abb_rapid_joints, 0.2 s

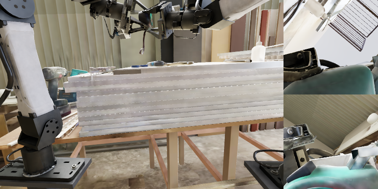R joints 42 83 66 27 -19 61, 311 47 411, 47 87 17, 54 -13 -83, 64. L joints -19 84 97 -37 53 -108, 314 55 420, 26 -93 -25, 64 -3 77, 92. Camera -305 11 253, 97 12 -20, 11 -99 -5
T_ROB_R: MoveAbsJ [41.7,83.3,66.3,26.8,-19.3,61.1], vmax, fine, tool0;
T_ROB_R: g_MoveTo 64.0;
T_ROB_L: MoveAbsJ [-19.5,84.4,96.5,-36.5,53.0,-108.0], vmax, fine, tool0;
T_ROB_L: g_MoveTo 91.8;

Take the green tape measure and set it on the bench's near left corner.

T_ROB_R: MoveAbsJ [41.7,82.7,66.7,26.9,-19.4,61.0], vmax, fine, tool0;
T_ROB_R: g_MoveTo 23.3;
T_ROB_L: MoveAbsJ [-20.2,85.0,96.4,-35.9,52.1,-108.6], vmax, fine, tool0;
